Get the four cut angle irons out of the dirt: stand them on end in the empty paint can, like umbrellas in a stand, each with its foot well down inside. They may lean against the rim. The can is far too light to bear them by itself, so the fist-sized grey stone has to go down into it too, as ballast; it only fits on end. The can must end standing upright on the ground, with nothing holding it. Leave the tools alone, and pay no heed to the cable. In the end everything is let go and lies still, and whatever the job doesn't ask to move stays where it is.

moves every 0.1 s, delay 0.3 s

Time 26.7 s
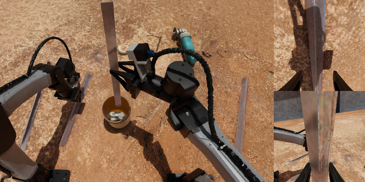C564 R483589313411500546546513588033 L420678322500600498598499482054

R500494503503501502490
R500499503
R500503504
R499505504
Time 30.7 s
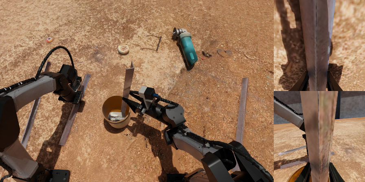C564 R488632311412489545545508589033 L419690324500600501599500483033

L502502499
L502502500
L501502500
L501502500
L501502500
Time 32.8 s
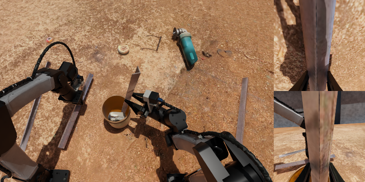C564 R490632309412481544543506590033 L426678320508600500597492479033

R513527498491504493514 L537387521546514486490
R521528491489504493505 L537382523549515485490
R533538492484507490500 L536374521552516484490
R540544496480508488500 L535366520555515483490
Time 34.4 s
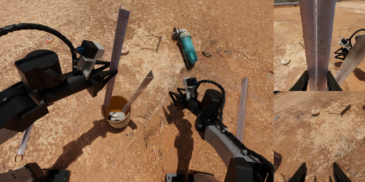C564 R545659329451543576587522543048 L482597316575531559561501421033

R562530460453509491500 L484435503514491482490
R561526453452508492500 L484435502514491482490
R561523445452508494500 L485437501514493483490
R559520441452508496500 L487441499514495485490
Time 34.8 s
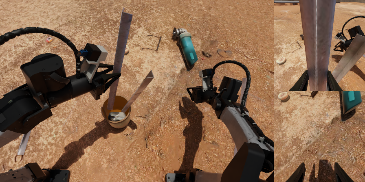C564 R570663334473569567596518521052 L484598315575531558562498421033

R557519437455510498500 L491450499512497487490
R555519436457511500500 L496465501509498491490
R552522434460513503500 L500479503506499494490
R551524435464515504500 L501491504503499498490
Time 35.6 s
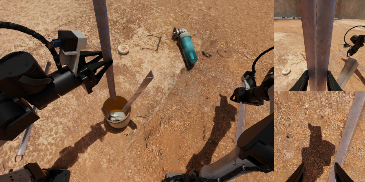C564 R624669319505598520598499480052 L480581315574511566567498426033

R494514470488506510500 L503506502
R486507480490503510500 L502506501
R480504485491501510500 L502505501
R478504486491500510500 L501503500
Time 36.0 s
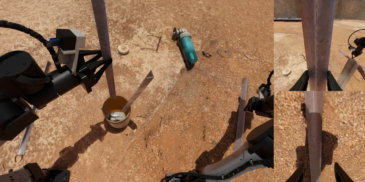C564 R640677307508600506593495463052 L480581315574511567567498426033

R476506485491500511500 L501502500
R476506485491500511500 L500502500
R478505485492500510500
R480503487493500509500
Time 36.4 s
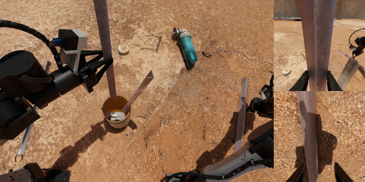C564 R641677306509599505592494461052 L480581316574511567567498426033

R483501490494499507500
R486501492495499506500
R490501495497499504500
R494500496498500503500
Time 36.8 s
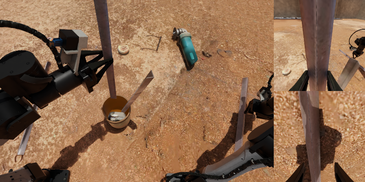C564 R639678304504600501592497461052 L480582316574512567567498426033

R498500498
hold
hold
hold
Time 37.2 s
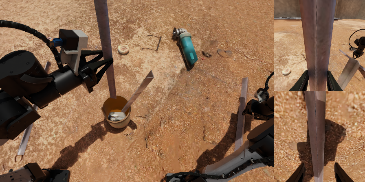C564 R636678303500600497592499462052 L480582316574512567567498426033

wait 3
R503506505503500498500 L494498504504491498490
R505511509504500496500 L487495509507482496490
R505522509504500496500 L485502505510474495490
R502530508503500497500 L485508496511470495490
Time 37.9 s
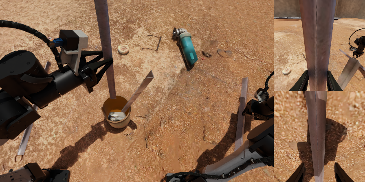C564 R636678302499600497592499462052 L480582316573512567568498426033

R499534505 L490515489510476495490
R497535503501499500500 L493517489509482494490
R498529502 L494521495507489493490
R499522502500499500500 L497525497505495493490
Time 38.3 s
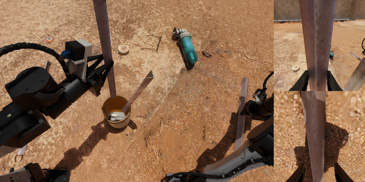C564 R636685304501600499592498461052 L480589315557508582582504443033

R498517501 L498528501503498494490
R498519500 L500529503502500494490
R497520500 L502531506501500494490
R496520499 L505537508500500495490
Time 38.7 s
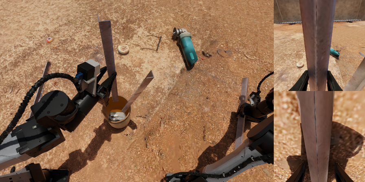C564 R636690304500600499592499461052 L479599315551505586586505449033

R497520499499499500460 L507542509499500496490
R497520499499499501460 L508544507498501496490
R496520497498499501479 L509542504498501496490
R495520497497499501479 L509540503498501497490
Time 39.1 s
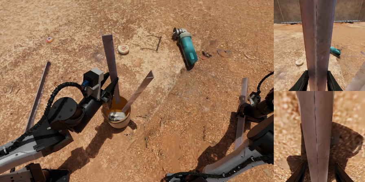C564 R635690304501600500592499461042 L480610317549504587587504450033

R496512497498499501479 L507533501498501498490
R498504498 L506530499497501500490
R498504498 L503520497
R498505498 L502519497
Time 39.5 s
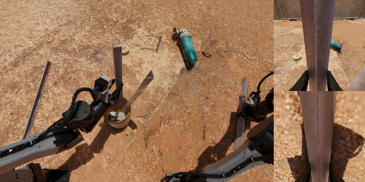C564 R635690304500600500592500461033 L483625320550508586587503450034

R499505499 L501519497497501500490
R499505499 L501519496497501501490
R499505499 L501519496497501501490
R499505499 L501519496496501501490
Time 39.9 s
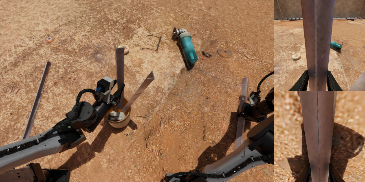C564 R635690304500600500592500461033 L483625320550507587587503450034

R499504499 L500518497496500501490
R499505499 L500518498496500502490
R499504499 L501517498496500502490
R499504499 L501516498496501503490
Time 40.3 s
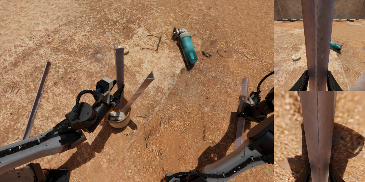C564 R635690304500600500592500461033 L483626320549505587587502450034

R499504499 L501513498496501503490
R499504499 L501506498498501503490
R498504499 L501497498
R498504499 L502489498
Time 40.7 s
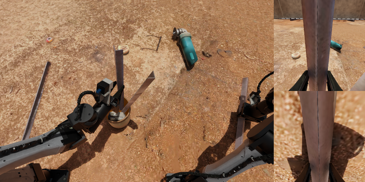C564 R635690304500600500592500461033 L483630320549508587587501451033

R498504499 L502487499503501498490
R498504498 L502487499503501498490
R497504498 L502487499503501498490
R497504498 L501487499503501498490
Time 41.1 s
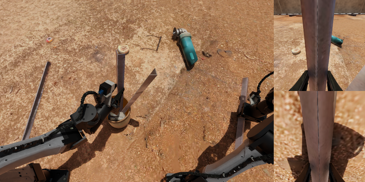C564 R635690304500600500592500461033 L483633320548513586587503451033

R497504498 L501487499503501497490
R497504498 L501488500502500497490
R497504498 L500488500502500497490
R497504498 L500488500502500497490
R497504498 L500488500502500497490
R497504498 L500491501502499497490
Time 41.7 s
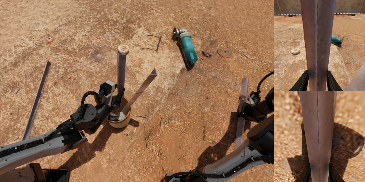C564 R635690304500600500592500461033 L483633319549513586587503450033

R497504498 L500494502
R497504498 L499496503
R497504498 L499497503
R497504498 L499498503
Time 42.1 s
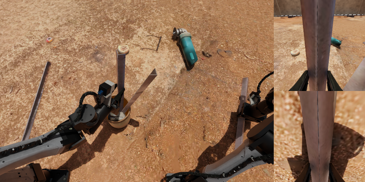C564 R635690304500600500592500461033 L483631319550511586586503449033

R497504498 L499500502
R497504498 L499502502
R497504498 L499503502
R497504498 L499504502
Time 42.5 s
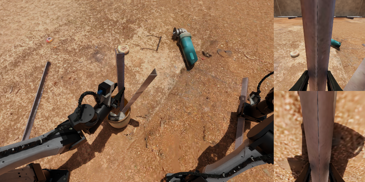C564 R635690304500600500592500461033 L483630319550509586586502449033

R497504498 L499504501
R494497495498500502490 L500505501
R491490493497500503490 L501506500499500499490
R488475495497500503490 L503513499
R484460498498500503490 L505521498498501500490
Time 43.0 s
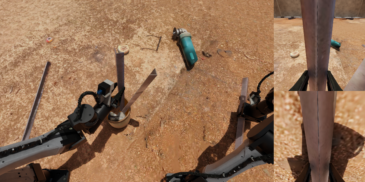C564 R635690304500600500592500461033 L483629319550509586586501450033

R469445507500498502490 L505525497497501502490
R458434517504496499490 L503526496497501504490
R447424526509494496490 L500524496497501504507
R441414531514494493490 L500524496496501505500
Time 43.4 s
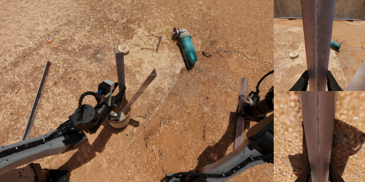C564 R633689304498600497593501462033 L484630319550507586586500450034

R440411533518496492490 L495525491495501506515
R442415532520498492490 L491526485494500507515
R444420534522500492490 L481531473490501510511
R445423535525501492490 L471541463486502515500
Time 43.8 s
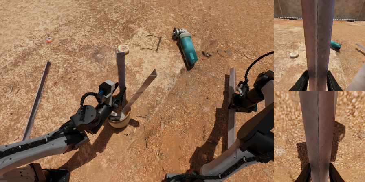C564 R616676313499600499596500472033 L485630320549506587587499451036

R446422538528502493490 L456558469477500521500
R449417541532503493490 L446574478470499526500
R453412546537504494490 L434590493463496531500
R457406549540505495490 L425602501457493535500
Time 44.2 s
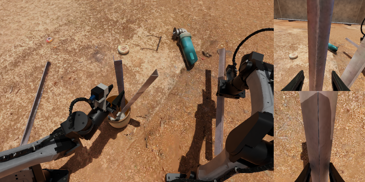C564 R596660324505599513598498479033 L481624312551503586586495449049

R458398551543505497490 L420605504454492535500
R458390552546505498490 L421599500452492533500
R457382550549505501490 L421586497452492529500
R456376547550505503490 L421578493452492526500
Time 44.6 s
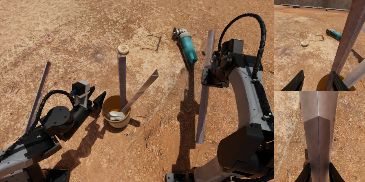C564 R577648335506595532598500482033 L461631315541527587591496458049

R455370542551505506490 L421577490450493523500
R455365538552505508490 L421577485449493520500
R453361531553504511490 L422573480448494516505
R452357525553504513490 L424567476449495511505
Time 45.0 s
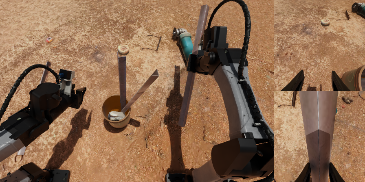C564 R559634347505584553598505483033 L436642324519558579597502476049

R451352518553503515490 L425562472450496507500
R451346512554503517490 L427559468451497503500
R451346504553502519490 L430558463452499499500
R451349497552501521490 L433557460453499496500
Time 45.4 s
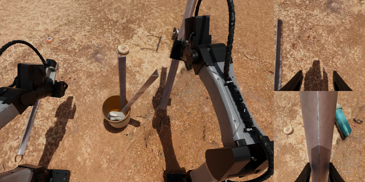C564 R540619356499569572598515487033 L409653332500582557599507490053

R451354488549500521490 L437557457455500494500
R450358481547499521490 L441555456458500492500
R449366472543497519490 L457548458465500491500
R449374466541497518490 L471541461471500491500
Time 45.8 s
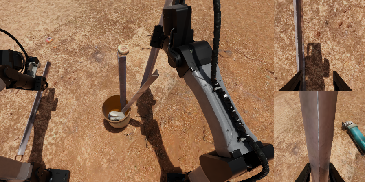C564 R519599359489548587596526497033 L380663335492595532600508499053

R450390458536495512490 L495531460476501491500
R452401452532495508490 L509524461478502491500
R456416445528493499490 L517522459479503491500
R460427441525492493490 L517522460480502491500
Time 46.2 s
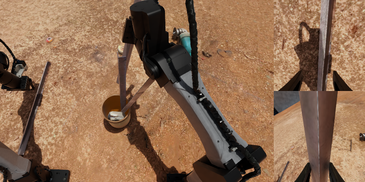C564 R492583351477528593594531514033 L358672336492598516600508504053

R469439438523491487490 L517523460480502491500
R475452437520490483490 L517523460480502491500
R489455447517493489490 L516522462481501491500
R500452457515495497490 L515517466483501492500
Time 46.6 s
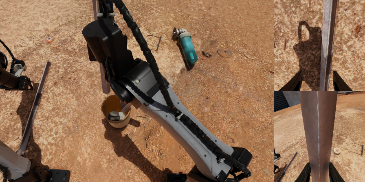C564 R471582337466526590594515531033 L358671335492599515600507503053

R516440475514499507490 L513511471487500494500
R526430487515503514490 L511505478491500495500
R531424494515505517490 L507501485494500497500
R530423494515505519490 L504498492497500498500
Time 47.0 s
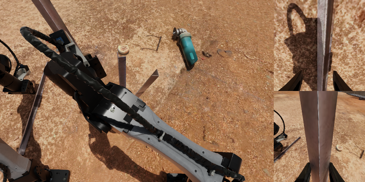C564 R456590320459534584588489547033 L360676330497600505600503501053

R529423494515505520490 L502497496
R529422494515504520490 L501497499
R527425494514504520490 L500497501
R523431495513503519490 L500497502
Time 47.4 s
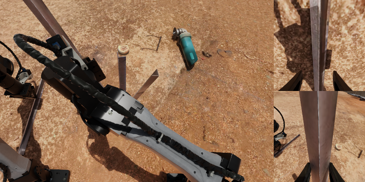C564 R456591319460535585587486547033 L363678326500600498600500501053

R516443496511502517490 L499497502
R507459498509501513490 L499497502
R499475499506499509490 L499497501
R495488500503499505490 L499497502
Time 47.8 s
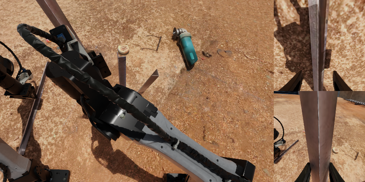C564 R462580318460526588589490544033 L363678325501600498600499501053

R494496500 L499497502
R495500500 L499497502
R495502500 L500497502
R494506501 L499497501
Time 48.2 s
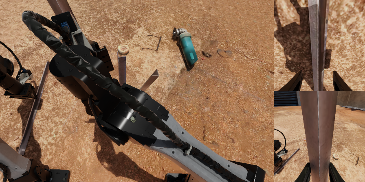C564 R464571318460517590591495542033 L363678325501600498600499501053

R495507501 L499497501
R495506501 L499497501
R495506501 L500498502
R496506501
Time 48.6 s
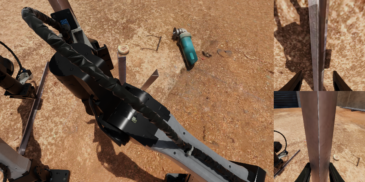C564 R465569318459515590591496542033 L363678325501600498600499501053

R497506501
R499504500
R500502500
hold
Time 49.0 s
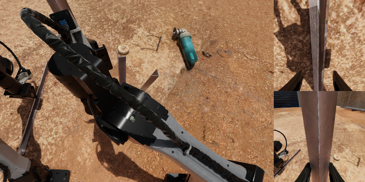C564 R464570318459516590590496542033 L363677325500600498600500501053

hold
hold
hold
R500502500
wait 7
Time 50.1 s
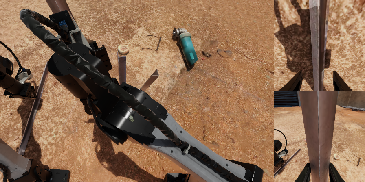C564 R464571318459517590590496542033 L363677325500600499600500501053

hold
R501500502502499504490 L499505505502500500500
R502501505504498507490 L498511511505501500500
R504514507504498508490 L498521511505501500500
R511521508504499509490 L500531508504501499500
R514519504505500509490 L503539500
R514514500506500510490 L504542496498501498500
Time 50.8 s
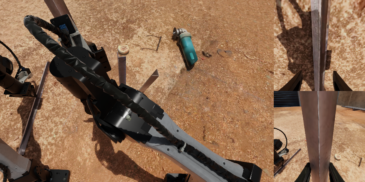C564 R462577320458518589590496544033 L362677329499600504600501501053

R510509497506500511490 L504538495496501498500
R508509495506500512490 L504535494495501497500
R508511497506500511490 L504531492495500497500
R507514497505500511490 L504529491495500497500
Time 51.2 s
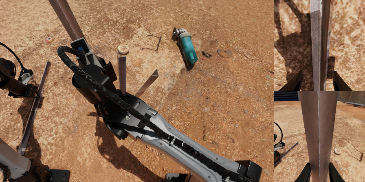C564 R464593322459521589590494543033 L362684329499600506600501500053

R507515498505500510490 L505526490495501497500
R507515499504500510490 L505524489495501497500
R508514500504500509490 L506522489495501497460
R507515501504500508490 L505520489494500497460
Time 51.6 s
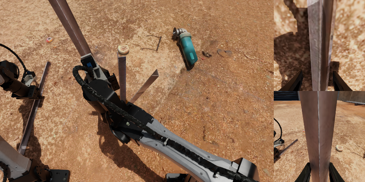C564 R464609322458522588590495544033 L362688329499600506600501500053

R507512501503501507490 L505519489494500498477
R506510500502501505490 L504524485492500498493
R504502500502501505490 L503518486492500498494
R503497501502501505490 L502511487493500499494
